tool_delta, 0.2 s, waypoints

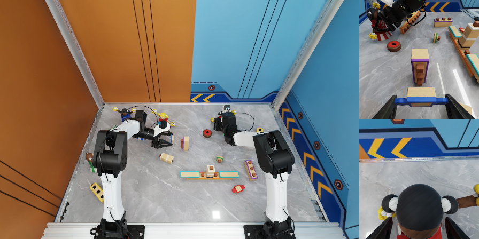R 253 830 690, 4 50 87, 100 0 -5, 72. L -47 792 532, 91 41 -1, -1 -1 -100, 63. Camera 883, 0 77 64, 100 0 0

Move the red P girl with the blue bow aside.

R500500500500500500497 L500500500500500500459
